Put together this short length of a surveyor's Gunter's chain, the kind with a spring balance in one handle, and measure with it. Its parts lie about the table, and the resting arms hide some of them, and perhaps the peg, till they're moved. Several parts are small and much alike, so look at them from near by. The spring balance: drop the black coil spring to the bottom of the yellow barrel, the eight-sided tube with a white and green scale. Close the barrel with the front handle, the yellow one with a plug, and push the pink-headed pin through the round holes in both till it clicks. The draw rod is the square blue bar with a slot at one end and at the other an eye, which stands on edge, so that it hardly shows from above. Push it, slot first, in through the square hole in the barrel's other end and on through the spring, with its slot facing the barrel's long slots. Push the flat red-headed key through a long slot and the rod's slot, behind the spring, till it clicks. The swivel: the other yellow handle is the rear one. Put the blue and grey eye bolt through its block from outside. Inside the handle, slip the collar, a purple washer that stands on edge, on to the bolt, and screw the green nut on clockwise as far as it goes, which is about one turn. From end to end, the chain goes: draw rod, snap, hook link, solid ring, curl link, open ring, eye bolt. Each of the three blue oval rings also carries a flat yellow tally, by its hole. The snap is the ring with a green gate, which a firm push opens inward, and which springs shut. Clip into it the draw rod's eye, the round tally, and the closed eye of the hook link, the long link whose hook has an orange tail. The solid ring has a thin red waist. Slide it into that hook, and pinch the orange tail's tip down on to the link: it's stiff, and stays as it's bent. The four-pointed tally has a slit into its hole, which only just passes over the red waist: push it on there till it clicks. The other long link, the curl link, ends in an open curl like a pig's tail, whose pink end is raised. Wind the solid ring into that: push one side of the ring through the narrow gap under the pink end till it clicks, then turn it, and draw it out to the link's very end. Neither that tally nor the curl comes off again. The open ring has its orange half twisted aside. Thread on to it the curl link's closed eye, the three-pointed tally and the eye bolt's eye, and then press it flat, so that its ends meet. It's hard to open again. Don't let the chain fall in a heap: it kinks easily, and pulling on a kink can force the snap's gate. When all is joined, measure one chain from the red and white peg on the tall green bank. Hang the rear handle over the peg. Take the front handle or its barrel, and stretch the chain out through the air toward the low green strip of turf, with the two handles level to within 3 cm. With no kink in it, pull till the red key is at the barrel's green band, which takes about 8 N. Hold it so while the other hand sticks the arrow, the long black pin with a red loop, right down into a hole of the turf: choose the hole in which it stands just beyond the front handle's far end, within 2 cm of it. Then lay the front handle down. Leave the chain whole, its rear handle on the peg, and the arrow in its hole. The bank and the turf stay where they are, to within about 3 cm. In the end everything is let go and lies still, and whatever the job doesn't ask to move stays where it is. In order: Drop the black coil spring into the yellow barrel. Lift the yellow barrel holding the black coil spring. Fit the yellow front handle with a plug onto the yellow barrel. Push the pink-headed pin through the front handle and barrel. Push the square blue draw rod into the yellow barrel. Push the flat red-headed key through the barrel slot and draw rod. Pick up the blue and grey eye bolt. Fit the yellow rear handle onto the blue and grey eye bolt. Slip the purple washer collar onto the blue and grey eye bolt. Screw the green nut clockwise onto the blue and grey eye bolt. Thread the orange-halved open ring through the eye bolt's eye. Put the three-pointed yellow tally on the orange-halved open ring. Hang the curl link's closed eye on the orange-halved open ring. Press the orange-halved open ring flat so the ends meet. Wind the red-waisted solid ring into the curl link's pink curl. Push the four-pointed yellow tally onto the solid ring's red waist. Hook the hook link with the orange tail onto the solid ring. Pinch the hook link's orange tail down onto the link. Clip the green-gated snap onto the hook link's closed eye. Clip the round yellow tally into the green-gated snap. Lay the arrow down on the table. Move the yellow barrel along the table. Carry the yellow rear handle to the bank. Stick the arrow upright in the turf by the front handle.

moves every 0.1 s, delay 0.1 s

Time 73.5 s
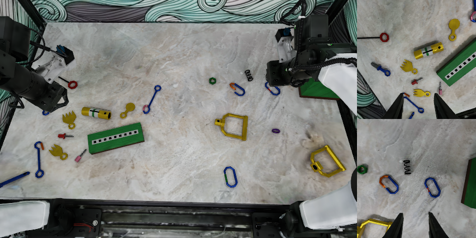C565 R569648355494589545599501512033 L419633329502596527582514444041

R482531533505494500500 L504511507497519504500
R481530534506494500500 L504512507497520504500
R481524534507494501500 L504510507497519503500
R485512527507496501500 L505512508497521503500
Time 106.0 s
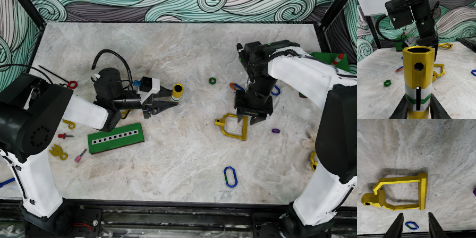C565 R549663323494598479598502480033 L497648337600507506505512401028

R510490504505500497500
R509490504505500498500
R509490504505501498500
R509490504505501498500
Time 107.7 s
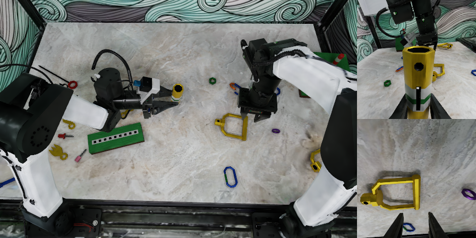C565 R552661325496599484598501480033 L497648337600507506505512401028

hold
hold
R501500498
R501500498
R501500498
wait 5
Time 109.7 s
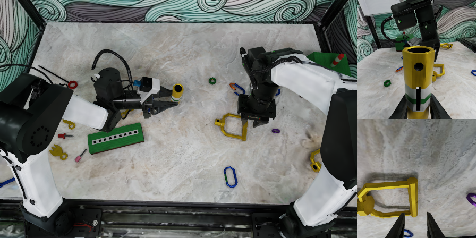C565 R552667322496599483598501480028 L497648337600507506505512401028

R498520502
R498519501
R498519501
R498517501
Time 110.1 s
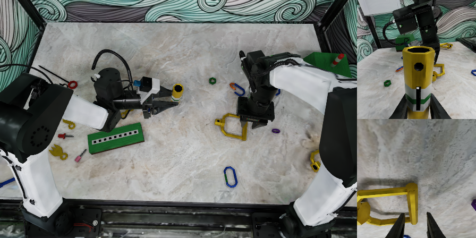C565 R552670322496599484598501480028 L497648337600507506505512401028

R498514502
R498512502
R498510501
R498510501
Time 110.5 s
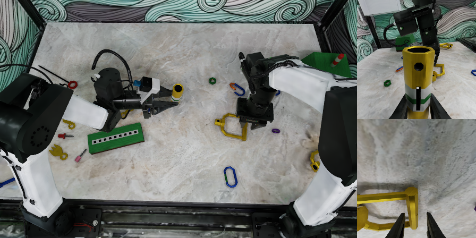C565 R552671323496599484598501480028 L497648337600507506505512401028

R498510500
R498510500
R498510500
R498510500
R498510500
R498509500
R498505499
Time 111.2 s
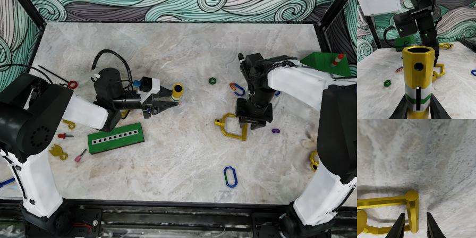C565 R552673323496598483598501480028 L497648337600507506505512401028

R498502500
hold
hold
hold
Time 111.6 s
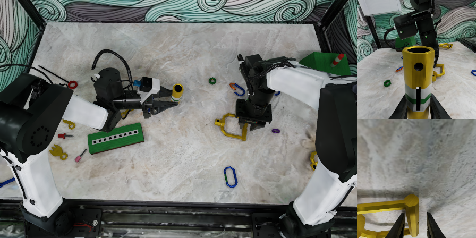C565 R552674323496599483598501481028 L497648337600507506505512401028

hold
hold
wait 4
R500500500500500500473
R500500500500500500473
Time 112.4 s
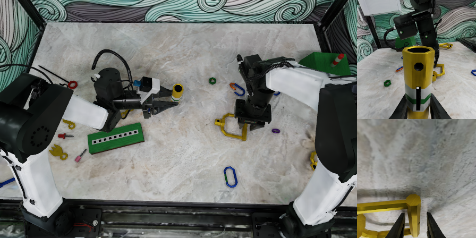C565 R552674323496599483598501481014 L497648337600507506505512401028

R500500500499500500487
R500500500499500500487
R500499500500500500487
R500490500 L501499498496501500490
R500480500 L501498496492501499490
R494468506505496505490 L501496493486501499490
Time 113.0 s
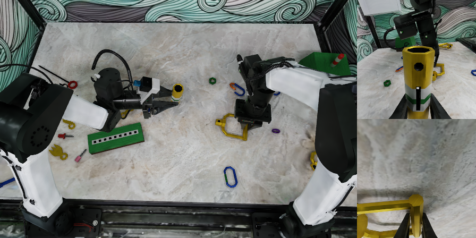C565 R552673322496598482598500481015 L497649336600507506505508400028

R487456514510493509490 L501495491481500498490
R486457516512493510490 L501494491484500498490
R481454520515491513490 L502489490482501497490
R478456521517489515490 L503484490482501497490
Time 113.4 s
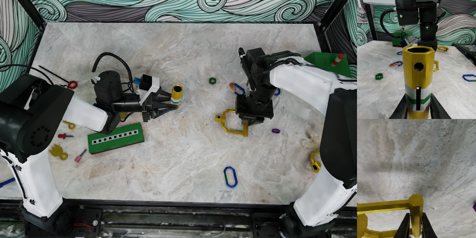C565 R550666325492599489599506486015 L496651334599509505506490401028

R475455523519486517490 L503480488479501496490
R472451528522485519490 L503478487479501496490
R470448531525484519490 L502477487478501496490
R469446533526483519490 L502477487478501496490
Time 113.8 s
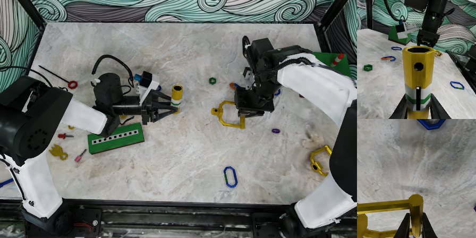C565 R545658329481598501598519499015 L496650331600509503506466406028

R469445532527483519490 L502480491485501496490
R469444532528482518490 L502482494492501497490
R469443531529482518490 L502484497498501497490
R469441531530482517490 L502484497502501498490
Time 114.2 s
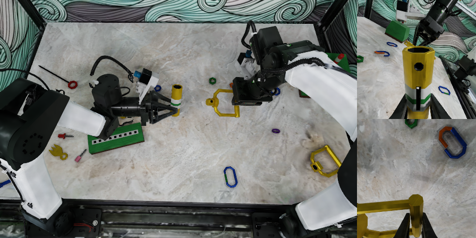C565 R539650335468594514594530516015 L496649329600508502506451413028

R469439531531482517490 L502484497503501498490
R469438530532481517490 L502484497504501498490
R469436529533481517490 L502485497504501498490
R469435528534481516490 L502485497504501498490
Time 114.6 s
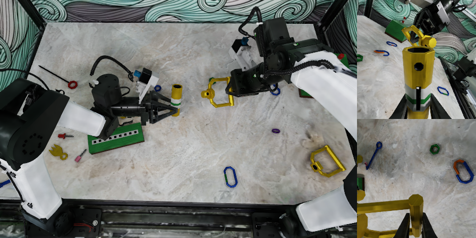C565 R534642341456586526587534536015 L496648329600508502506451413028

R470435526534481515490 L502485498504501498490
R471435524535481515490 L502485498505501498490
R472436522535481514490 L502485498505501498490
R472436520536481514490 L502485498505501498490
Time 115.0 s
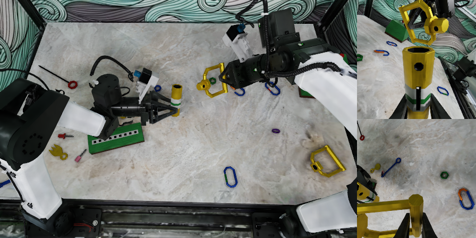C565 R528633347444575536577531555015 L496648329600508502506450413028

R473439517535481513490 L502485498505501498490
R474441514535481513490 L502485498505501498490
R475443511535481512490 L502486498504501498490
R476442509536482512490 L501490498503501498490
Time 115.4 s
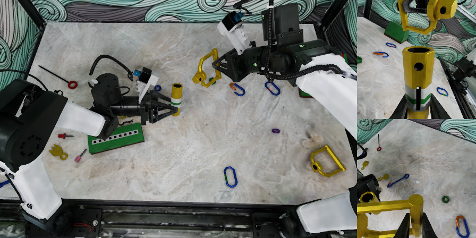C565 R522625352433560543565520573015 L497645329600507502505453412028

R477441508537482511490 L501495499
R477440507538482511490
R478440505539482510490
R479441503539482510490
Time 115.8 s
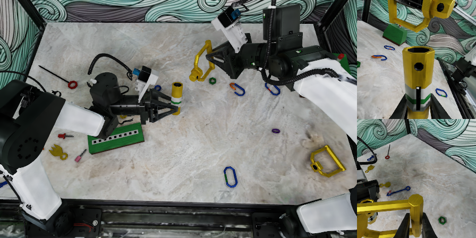C565 R518620354425547546555507583015 L497645329600506501504454412028

R480444501539482509490
R480446500539483509490
R481449499539483508490
R482453498538484508490
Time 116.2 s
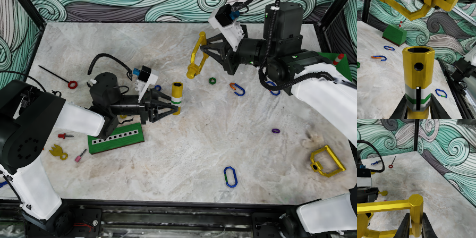C565 R513612356417532546544486589015 L497644329600506501504454411028

R483457498538484507490
R484462497537485507490
R485465496537485506490
R485466494537486506490
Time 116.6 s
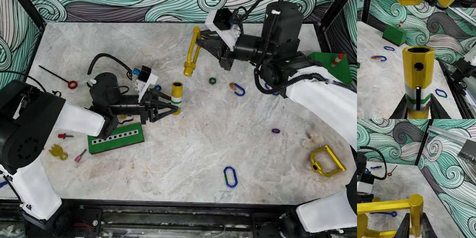C565 R509608356411517542534464587015 L497644329600506501504454411028

R486466492538486505490
R487467490538487505490
R489469489538487505490
R490471489538488505490
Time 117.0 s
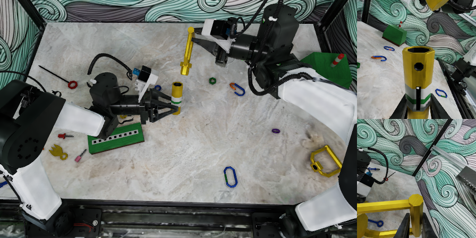C565 R505605356407505535526442577015 L497644329600506501504454411028

R491474488538489505490
R491475487538489504490
R493481485532491504490
R495484485526493503490
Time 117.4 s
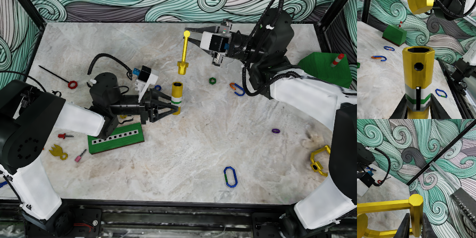C565 R502604354403495525520423561015 L497644329600506501504454411028

R497487486520495503490
R498489488517497503490
R498492489515497503490
R499494490513498503490
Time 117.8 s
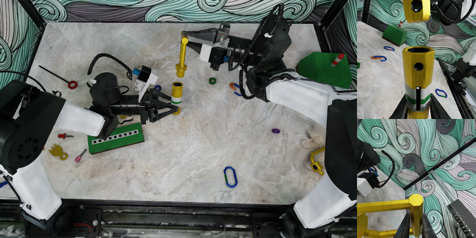C565 R501604352403492522518418554015 L497644329600506501504454411028

R499494491512498503490
R499490493511498502490
R500488495510499502490
R500486496509499502490
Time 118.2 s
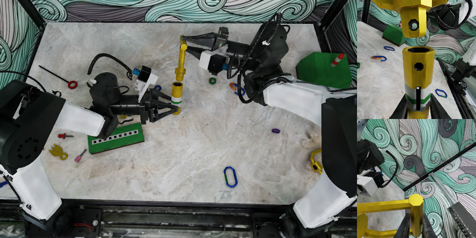C565 R501606351402492520518416551015 L497644329600506501504454411028

R500486496508499502490
R500487496508499502490
R500487497508499502490
R501487497507499502490
R501487497507499502490
R501487497507499502490
R501487497507499502490
R501487497507500502490
R501487497507500502490
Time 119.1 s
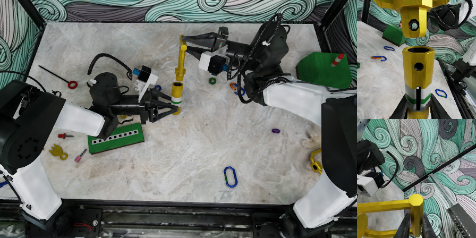C565 R501605350402491519518415550015 L497644329600506501504454411028

R501489498506500502490
R501489498505500502490
R501490498505500502490
R500491498504500502490
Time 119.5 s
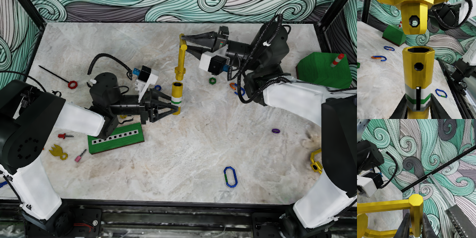C565 R501605350402490519518414548015 L497644329600506501504454411028

R500491498504500501490
R500492499504500501490
R501492499504500501490
R501492499503500501490
R501492499503500501490
R500492499503500501490
R500492499503500501490
R501492499503500501490
R501492499503500501490
R500492499503500501490
R500492499503500501490
R500492499503500501490
R501492499503500501490
R501492499503500501490
R501492499503500501490
R500492499503500501490
R500492499503500501490
R500492499503500501490
R500492499503500501490
R500492499503500501490
R500492499503500501490
R500493499503500501490
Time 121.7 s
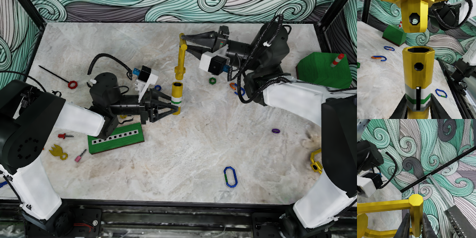C565 R501604350402490519518414547015 L497644329600506501504454411028

R500493499
R500494499
R500495499
R500495500
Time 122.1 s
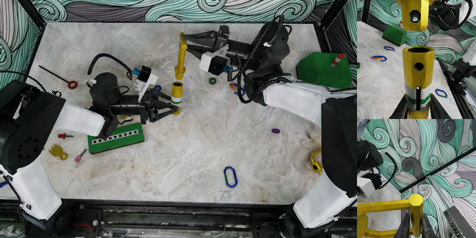C565 R501604350402489519519413546015 L497644329600506501504454411028

R500495500
R500495500
R500495500
R500495500
R500495500
R500496500
R500497499
R501498499
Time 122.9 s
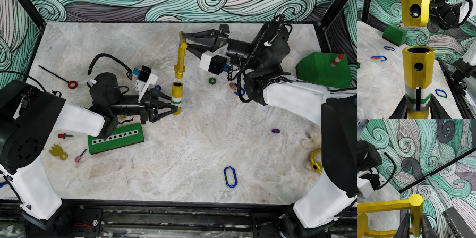C565 R501603350402489519519413546015 L497644329600506501504454411028

R501498499
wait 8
R499502498
R498505497499499499490
R498507496
R497510495
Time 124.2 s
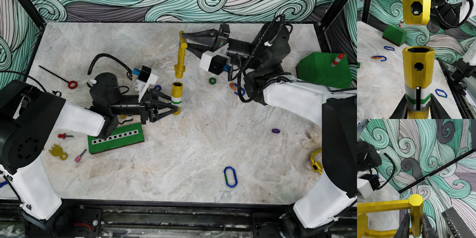C565 R501603350402489518519413545015 L497644329600506501504454411028

R497513494
R497515493497499498490
R498514494497499498490
R499511496
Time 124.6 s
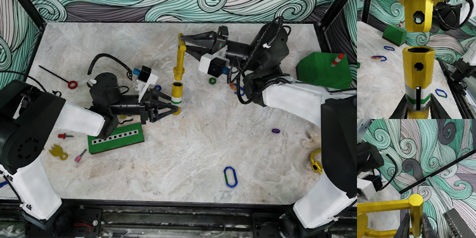C565 R500604349402489518518412545015 L497644329600506501504454411028

R499510497
R499510497497500499490
R499510497497500499490
R499510497497500499490
R499510497497500499490
R499510498
R499510498
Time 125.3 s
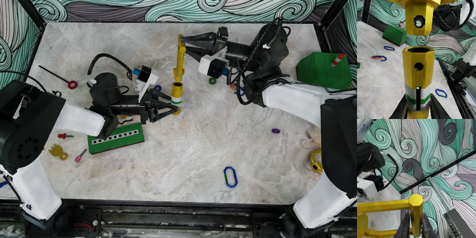C565 R500605348402490517517413545015 L497644329600506501504454411028

R499508498
R499506499
R500506499
R500506499
R500506499
R500506499
R500506499
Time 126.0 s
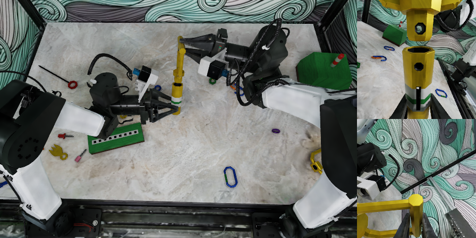C565 R500605348402490517517413546015 L497644329600506501504454411028

R499505500
R499503500
hold
hold
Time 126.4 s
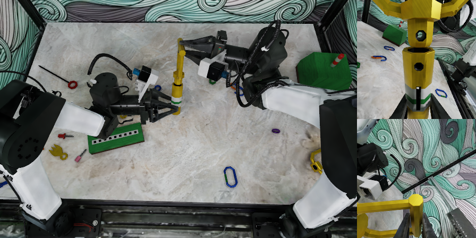C565 R500607347402491517517413547015 L497644329600506501504454411028

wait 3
R500503500
R499506499500500499490
R499507498
R499507497
R499506498
R500504499
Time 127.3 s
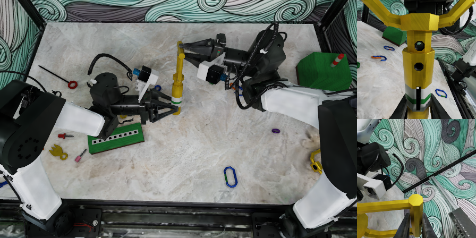C565 R499609347402491518516413547015 L497644329600506501504454411028

hold
hold
R500503498
R499506497
R499507497
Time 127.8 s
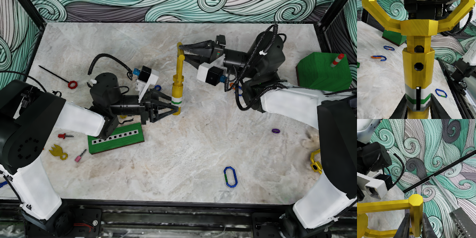C565 R499609346402491518516413547015 L497644329600506501504454411028

R499508497
R499509496
R499509497
R498508498
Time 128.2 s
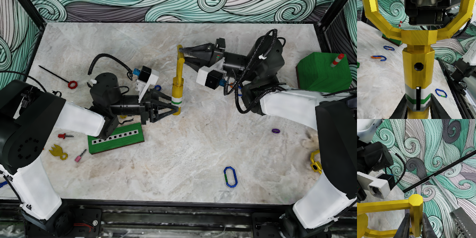C565 R499611345402491518517413546015 L497644328600506501504454411028

R498506499
R499506499
R498506499
R498506499
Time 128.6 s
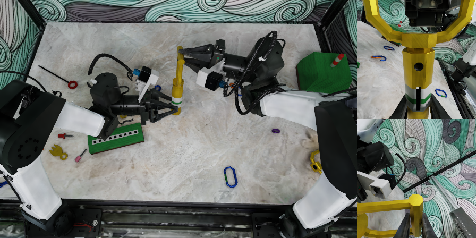C565 R499611345402491518517412545015 L497644328600506501504454411028

R498506499
R498506499
R498506500
R498506499
R498506499
R499506500
R498506500
R498506500
R499508498
R499511496
R499511496
R499510497
R499508499
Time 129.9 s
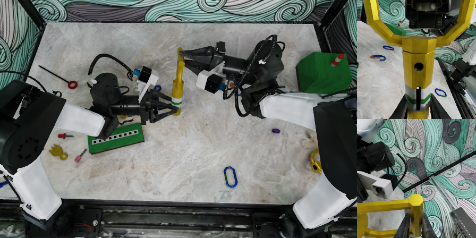C565 R499611344402490519517412544015 L497644328600506501503454411028

R499508499
R499508499
R499508499
R499508499
R499508500
R499508500
R499507500
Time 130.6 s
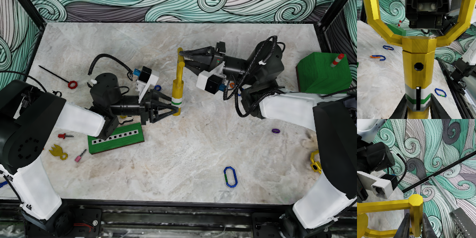C565 R499612344402490519518412544015 L497645328600506501503453412028

R499507500
R499507500
R499507500
R499507500
R499507500
R499506500
R499506500
R499505500 L500498501
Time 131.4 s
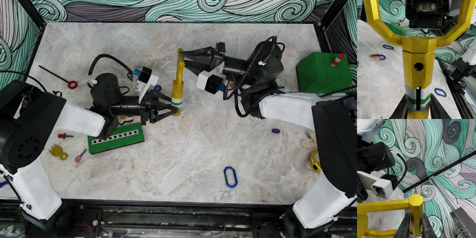C565 R499612344402490519518412545015 L497645328600506501503453412028

R499505499 L500498501
R499505499 L500498501
R499505499 L500498501
R499505499 L500498500
R499505499 L500498500
R499505499 L501498500
R499504499 L501498500
R499504499 L500497500
R499504499 L500497501
R499504499 L500497501
R499504499 L500497500
R499504499 L500497500
R499503499 L500497500
R499503499 L501497500
R499503499 L501497500
R499503499 L500497501
R499503499 L500497501
R499503499499499500528 L500497501
R499503499499499500528 L501497500
R500502500499500500522 L500497501
R503494504501503501500 L500497500
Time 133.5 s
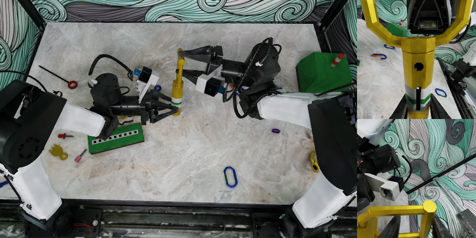C565 R498615343401492515515413548042 L497646328600507502505451413028

R504493505502503502500 L500496500503500500490
R504493505502503502500 L501496499503501500490
R514494505502504502500 L494490499500501499490
R524495505502505502500 L487483498496501499490
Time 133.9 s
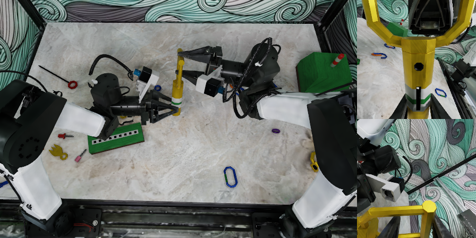C565 R498615343401492515514414548042 L497646328600507502505451413028

R530496500508504500500 L479472495490501499490
R533495494514502499500 L470460494486501498490
R525491492516501499500 L474458496490500497490
R517482491524501500500 L479463489485503498490
